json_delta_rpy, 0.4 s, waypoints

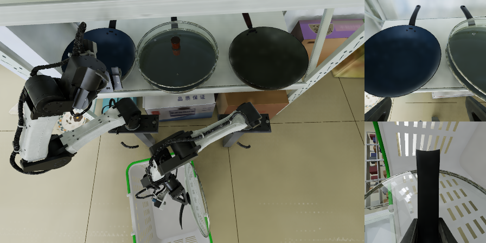R -311 19 191, -72 -57 -38, 29 25 -92, 26. L 106 275 596, 82 3 -57, 2 -100 -2, 94. Camera -249 -4 1082, 35 4 -94, 1 -100 -4

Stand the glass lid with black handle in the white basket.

{"right": {"position": {"x": -2.0, "y": 6.1, "z": -9.6}, "rotation": {"roll": 0.4, "pitch": 0.7, "yaw": 0.1}, "grip": 0.00}, "left": {"position": {"x": 0.0, "y": 0.1, "z": 0.0}}}
